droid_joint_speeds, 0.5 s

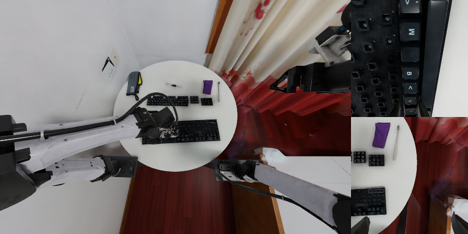R joints -13 78 98 -85 -6 -12, 273 -352 316, 46 2 -89, 2 -100 -1, 92. L joints -53 94 52 -49 0 34, 160 104 37, 1 0 -100, -100 -7 -1, 18. Camera 54 -3 573, 38 2 -92, 3 -100 -1

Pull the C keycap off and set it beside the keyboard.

[0.00, 0.00, 0.00, 0.00, 0.00, 0.00, 0.00, 0.00, 0.01, -0.01, 0.01, 0.01, 0.00, 0.82]
